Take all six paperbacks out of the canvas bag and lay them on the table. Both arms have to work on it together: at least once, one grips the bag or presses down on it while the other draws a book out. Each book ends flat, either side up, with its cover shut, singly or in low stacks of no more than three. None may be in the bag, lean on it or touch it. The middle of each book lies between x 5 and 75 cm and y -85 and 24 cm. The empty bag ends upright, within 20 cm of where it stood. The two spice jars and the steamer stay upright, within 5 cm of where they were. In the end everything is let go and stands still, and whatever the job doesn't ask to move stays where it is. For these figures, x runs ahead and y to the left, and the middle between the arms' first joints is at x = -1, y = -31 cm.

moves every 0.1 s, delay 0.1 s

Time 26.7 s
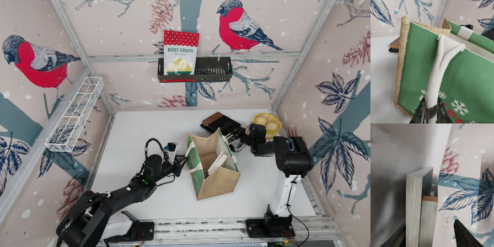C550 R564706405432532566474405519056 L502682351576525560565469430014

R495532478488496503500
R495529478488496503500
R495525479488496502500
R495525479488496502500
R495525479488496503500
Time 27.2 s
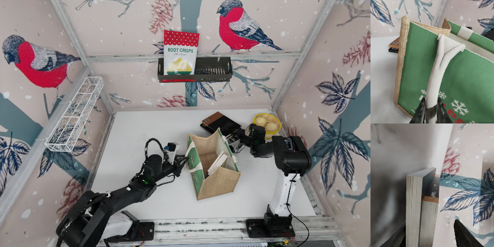C550 R563708404432532566474405519056 L502682351576525560565469430014

R495526479488496503500
R496524480488496502500
R497519485490497502500
R499511490493498501500
R500506495496499501500
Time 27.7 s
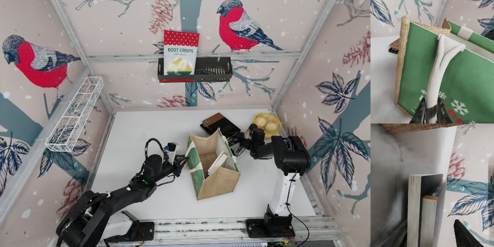C550 R562713400429536561475407526056 L502682351576525560565469430014

R500504497
R500502499
hold
hold
hold
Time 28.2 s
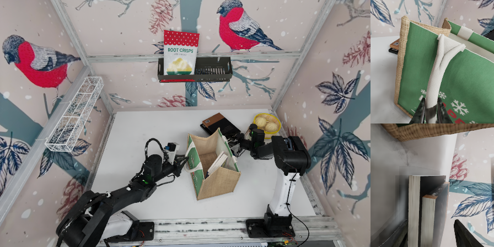C550 R562714399429537559475407528056 L502682351576525560565469430014

hold
R503500494
R507500488500499500500
R513499479498499500500
R517496475495499500500
R516488472489500500500
R511479473485501500500
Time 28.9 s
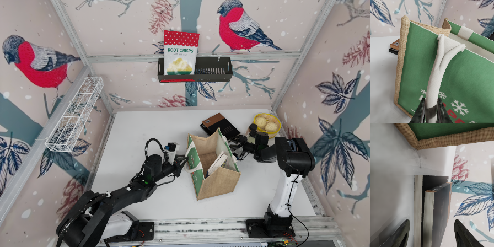C550 R567715393428538558476408531057 L502682351576525560565469430014

R506465472481501499500
R504457469477502499500
R501450469474502497473
R499446469473503495473
R495449465472503491484
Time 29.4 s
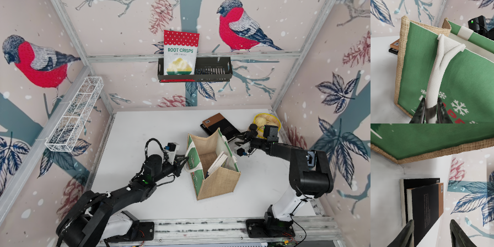C550 R569694386428546552476413543039 L502682351576525560565469430014

R491454459471503488500
R484458453471500484500
R482460449472499481500
R480462446473497478500
R480464442474496476500
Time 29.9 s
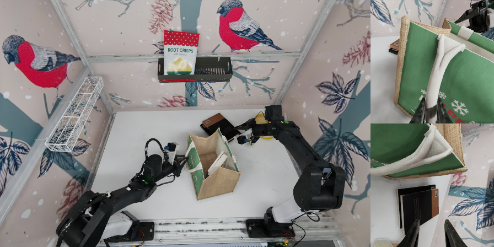C550 R562668379434564540465427558031 L502682351576525560565469430014

R478469438476496473500
R477478438476496472500
R478497442477498472500
R482508448480500474500
R486514453483501475500
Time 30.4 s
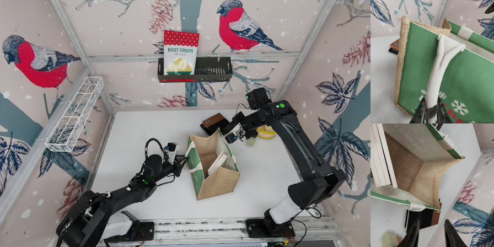C550 R545651362448583521441447561031 L502682351576525560565469430014

R497511468488503480500
R495512473491502482500
R491516474493500483500
R486516474494499484500
R489523479493498484500
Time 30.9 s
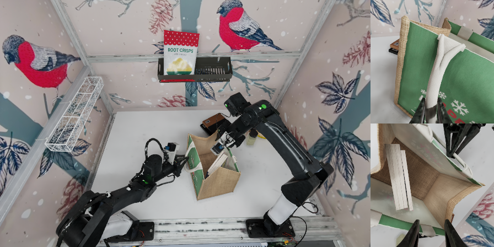C550 R536655350462592509430465562031 L502682351576525560565469430014

R499527487493500485500
R506528493493501486500
R509522493494501488500
R509520493495501488500
R509519493495501489500
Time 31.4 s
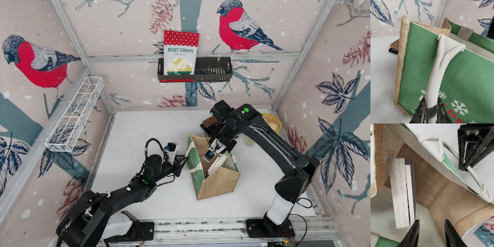C550 R531663347471596502425476562031 L502682351576525560565469430014

R509519493494501489500
R510519494494501489500
R510515494495501490500
R510514492496501490500
R510514492496500490500
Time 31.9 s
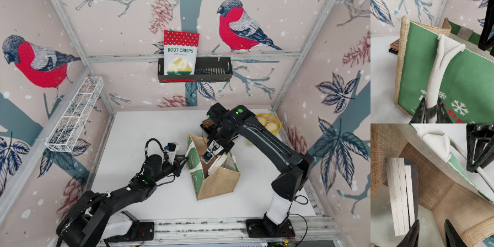C550 R531667347475597498424482563031 L502682351576525560565469430014

R510515492495500490500
R509514493495500490500
R509512493496500491500
R510508492497500491500
R510506492498500492500
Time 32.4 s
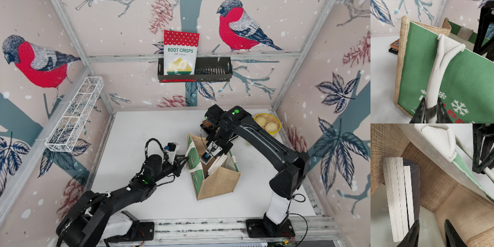C550 R531670347478597495424486563031 L502682351576525560565469430014

R510505492498500492500
R510505492498500492500
R509504493498501493500
R508504494498501495500
R505503496498501497500
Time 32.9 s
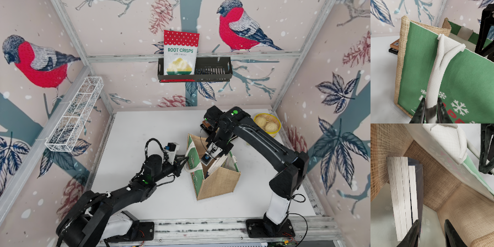C550 R532671346482598495423489563031 L502682351576525560565469430014

R503502498
hold
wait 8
R497503501499499499500
R496506501498499498500
R496508501498499498500
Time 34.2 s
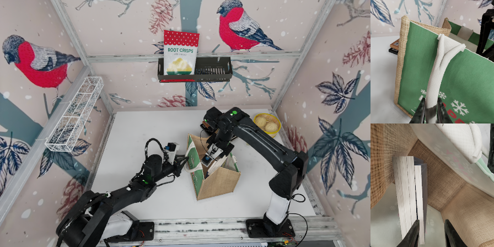C550 R533673345486599493423493564031 L502682351576525560565469430014

R497506500498499498500
R498503500
R498503499
R498505499499499498500
R498506499499499497500
R496506501
R495506502499499498500
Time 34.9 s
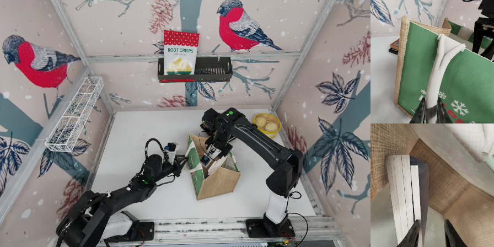C550 R533675346488599491423496564031 L502682351576525560565469430014

R494506503
R494506503
R494503502500500500500
R495501502
R497497501502500502500
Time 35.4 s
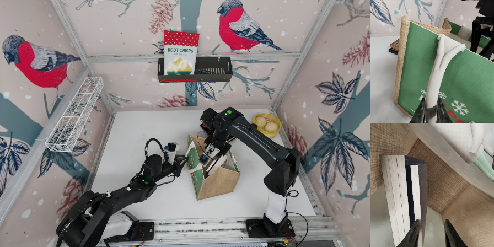C550 R532675347488599490423497564031 L502682351576525560565469430014

R497494500503499503500
R500494497502499502500
R503494495
R504496494501499501500
R504498495500499500500
R502501497
R502503497499499499500
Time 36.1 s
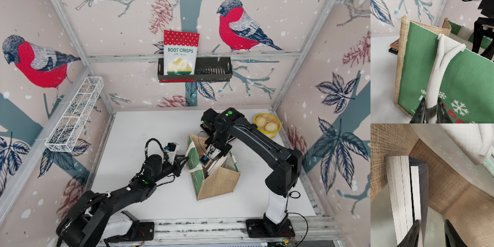C550 R532675346488599490423497564031 L502682351576525560565469430014

R501506498499499498500
R501509498498499497500
R501509498498499497500
R501509498498499497500
R501509498498499497500
R501509498498499497500
R501508498498499498500
R501508498
R501508498
R501508498
R501508498
R501508498
R501508498
R501508498
R501508498
R501508498
R499507500
R498506501
R497506502
R496506503
R494505504
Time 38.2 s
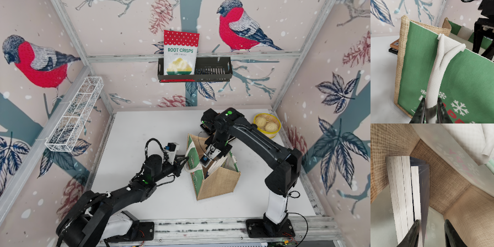C550 R533675346489599490423498564031 L502682351576525560565469430014

R494505504
R494503504
R495502503
R496499503
R496496502
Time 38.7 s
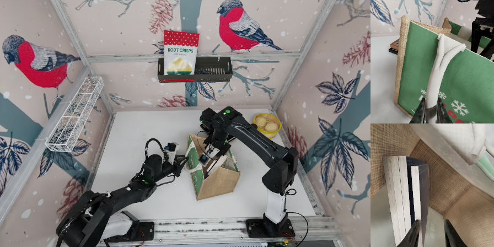C550 R532675346490599488423500563031 L502682351576525560565469430014

R497494501
R499491500
R502491497
R505492495
R507492494
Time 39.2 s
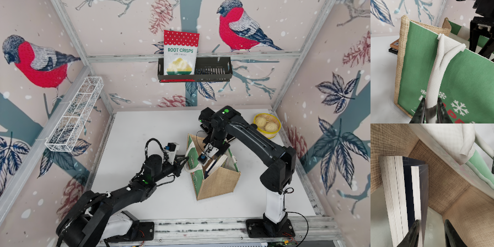C550 R531675347490599488423500563031 L502682351576525560565469430014

R507492494
R507492494
R505492495
R505491495
R505491495
R505491495
R505492496
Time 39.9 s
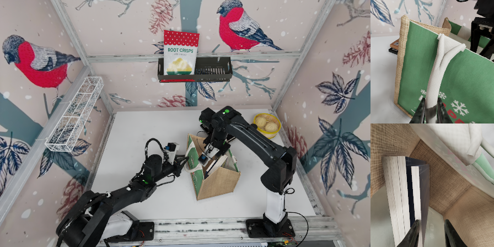C550 R532675346490599488423500563031 L502682351576525560565469430014

R504492496
R504493496
R504495497
R503497497
R503499497
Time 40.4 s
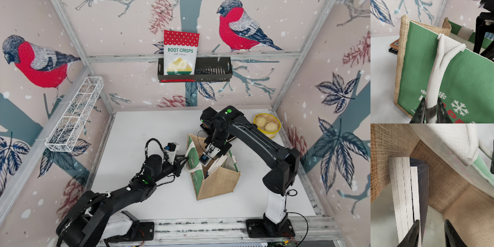C550 R532673346489599490423498563031 L502682351576525560565469430014

R503500497
R503500498
R503500498
R502500497
R502500497
R502500497
R503500497
R503500497
R502500497
R502502497500500500500
R502504497502500502500
R502506498
R499506501502500502500
R494505507504500503500
R493507509503500502500
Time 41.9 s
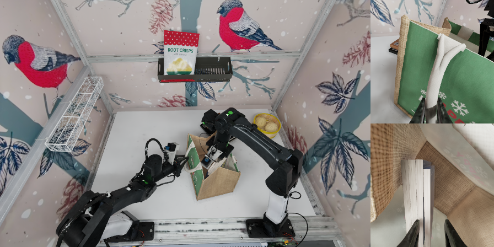C550 R534674343491599487422501563031 L502682351576525560565469430014

R493508509503500502500
R492509510503501502500
R490509511503500502500
R488509513503501503500
R484509516503501503500
R480508520504501504500
R477507522505501505500
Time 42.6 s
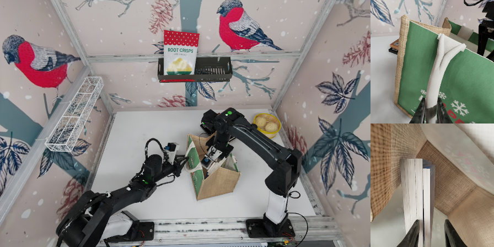C550 R534675344492599487422502563031 L502682351576525560565469430014

R476506522505500505500
R476506521505500505500
R476507520505500505500
R480504515505500505500
R482500513505501506500
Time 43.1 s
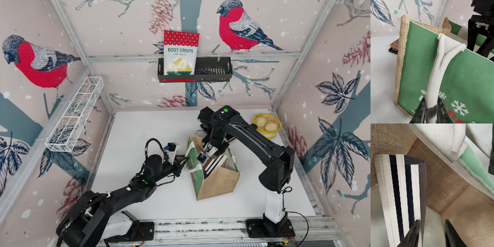C550 R530675348490599489422499563031 L502682351576525560565469430014

R485496511505501507500
R486492510506501508500
R487494509505501507500
R487495509505501507500
R487495509505501507500
R487495509505501507500
R487495509505501507500
R487495509505501507500
R487495509505501507500
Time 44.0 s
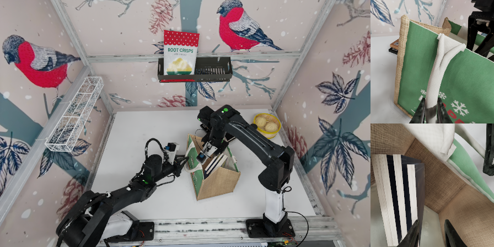C550 R529674348489599490422497563031 L502682351576525560565469430014

R488495510505501506500
R488496510505501506500
R489498511505500505500
R491499509505500504500
R493500508504500503500
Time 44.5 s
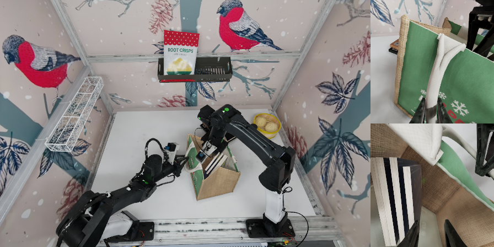C550 R528673349485599492423494563031 L502682351576525560565469430014

R495500505503500502500
R498501502
hold
R501502499
R502503499
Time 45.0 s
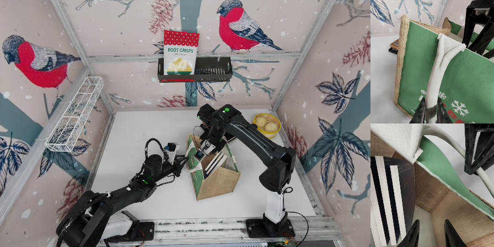C550 R526672351482598496423489563031 L502682351576525560565469430014

R502503498
R502503499
R502501499
hold
hold
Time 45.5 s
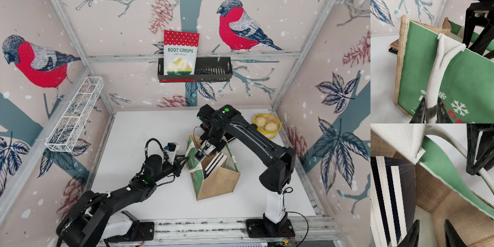C550 R526673351483598495423490563031 L502682351576525560565469430014

R506500495499500499500
R510500491
R515499487499499498500
R516498487499499498500
R514500491499499498500
R512504494498500497500
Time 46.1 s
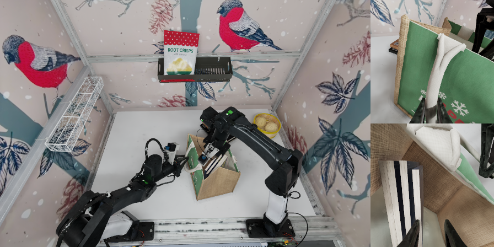C550 R530673346484598493423492563031 L502682351576525560565469430014

R509507497498500496500
R506509500498499496500
R505509501498499496500
R504510502498499496500
R505510502498500496500
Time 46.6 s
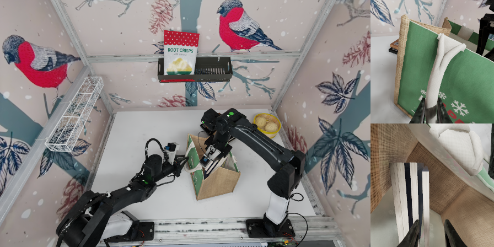C550 R531674344486599492423494563031 L502682351576525560565469430014

R505510502498500496500
R506510501498500496500
R506508500498499496500
R507507500498499496500
R508505500499499497500
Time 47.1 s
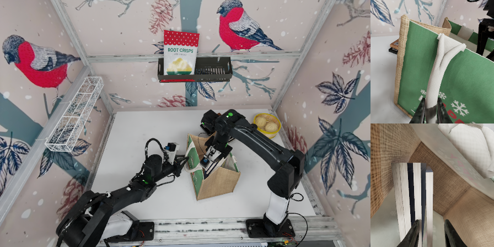C550 R532675344487599490422496563031 L502682351576525560565469430014

R508503500499500498500
R507500500500499499500
R504497502501499500500
R502495503
R500495505502499501500
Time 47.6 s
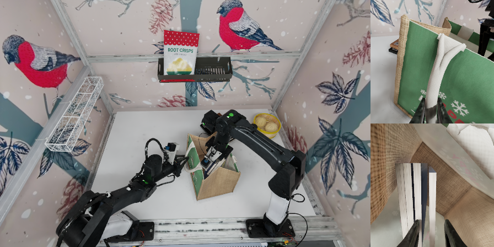C550 R533675343488599490422496563031 L502682351576525560565469430014

R498495507
R498498507
R498500507500499499500
R499505506
R499508506498499497500
R500512505497499496500
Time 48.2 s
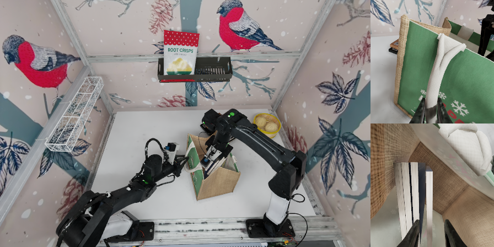C550 R532674344486599492423495563031 L502682351576525560565469430014

R500514505497500495500
R501512505498500496500
R502509505498500497500
R502509505498500497500
R502509505498499497500
R501509504498499497500
R501509504498499497500
R501509504498499497500
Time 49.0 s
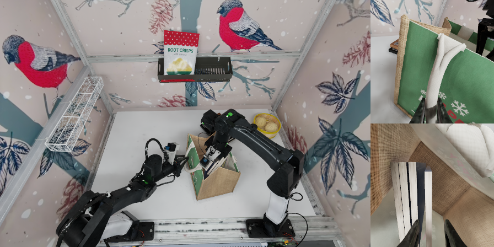C550 R532675344488599490422497563031 L502682351576525560565469430014

R501508503499499497500
R501508502499499497500
R502508502
R502508502
R502508502
R502508502
R502508502
R502508502
R502508502
R502508502
R502508502
R502502502
R502496502
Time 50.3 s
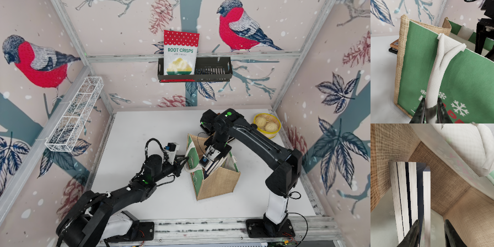C550 R532675344488599489422498563031 L502682351576525560565469430014

R500496503
R499496503
R500497502
R501499502
R502501502
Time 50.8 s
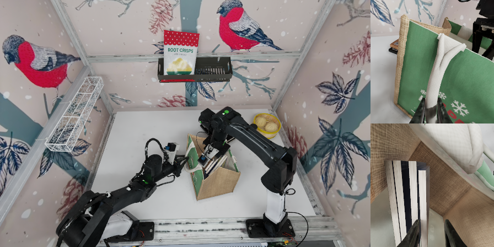C550 R531675345490599487422500563031 L502682351576525560565469430014

R502503501
R502505501
R502508501
R502508501
R501508502
R501507502
